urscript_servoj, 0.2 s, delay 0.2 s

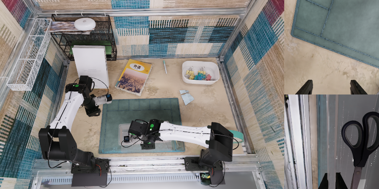R joints 71 96 70 -56 -2 -21, 101 8 98, -1 16 -99, 100 4 0, 9. L joints -3 88 71 -69 6 65, 279 274 133, 4 -10 -99, -93 -37 0, 53. Camera -87 11 997, 47 1 -88, -2 -100 -2
servoj([1.2441, 1.6714, 1.2224, -0.9749, -0.0363, -0.3665]) # right
rq_move(230) # right
servoj([-0.0469, 1.5383, 1.2436, -1.2090, 0.1068, 1.1328]) # left
rq_move(102) # left

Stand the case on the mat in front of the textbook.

servoj([0.9905, 1.9112, 1.5263, -1.0529, -0.0872, -0.8986]) # right
rq_move(255) # right
servoj([-0.0459, 1.5232, 1.2469, -1.2418, 0.1234, 1.1511]) # left
rq_move(100) # left
